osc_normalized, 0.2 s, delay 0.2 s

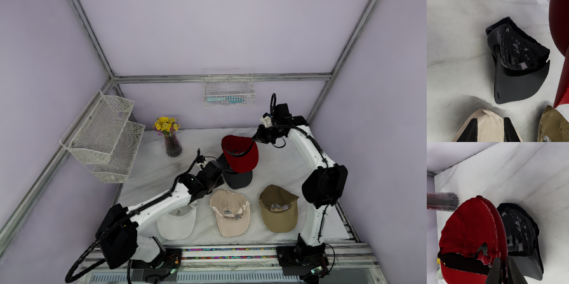R 473 -147 217, 35 53 -77, 1 -82 -57, 7. L 295 50 153, 59 -28 -75, 20 -86 48, 27. Camera -92 58 883, 64 0 -77, -1 -100 -1

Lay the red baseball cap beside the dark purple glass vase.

[0.032, 0.175, -0.008, 0.008, -0.016, 0.004, 1.00, -0.001, -0.003, -0.004, -0.003, -0.001, -0.005, 0.39]
